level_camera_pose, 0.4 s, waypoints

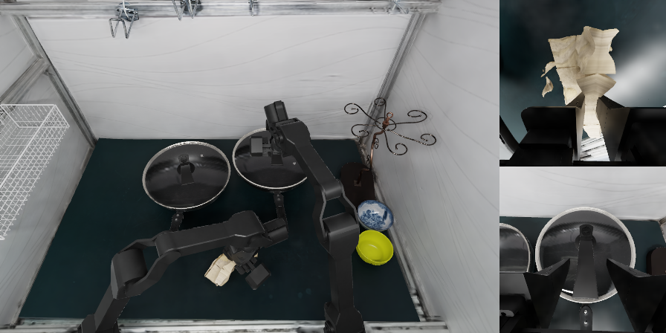R 96 688 661, 1 81 59, 100 -2 2, 56. L -35 818 332, -17 98 14, 66 22 -72, 11. Camera 890, 0 76 65, 100 0 0
R524672415501581559600498502056 L491704333483598514566522428011

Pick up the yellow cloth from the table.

R524672415500581559600498502057 L491709334488599507567513427009
